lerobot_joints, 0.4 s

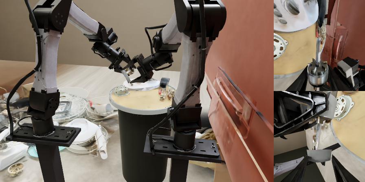R joints 17 83 49 -23 -50 36, 269 -9 147, 11 84 -53, 1 -53 -85, 59. L joints -16 106 77 -36 46 -30, 369 1 138, 9 -77 -63, 1 -63 77, 42. Camera -515 -166 404, 91 14 -38, 15 -99 0
{"right_j1.pos": 17.2, "right_j2.pos": 82.8, "right_j3.pos": 48.6, "right_j4.pos": -22.6, "right_j5.pos": -50.0, "right_j6.pos": 36.4, "right_grip.pos": 64, "left_j1.pos": -15.8, "left_j2.pos": 105.7, "left_j3.pos": 77.1, "left_j4.pos": -36.3, "left_j5.pos": 46.1, "left_j6.pos": -29.8, "left_grip.pos": 46}

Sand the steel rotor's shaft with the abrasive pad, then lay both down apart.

{"right_j1.pos": 13.5, "right_j2.pos": 96.8, "right_j3.pos": 57.1, "right_j4.pos": -21.7, "right_j5.pos": -56.8, "right_j6.pos": 27.1, "right_grip.pos": 20, "left_j1.pos": -15.7, "left_j2.pos": 105.9, "left_j3.pos": 77.2, "left_j4.pos": -37.0, "left_j5.pos": 46.9, "left_j6.pos": -29.6, "left_grip.pos": 0}
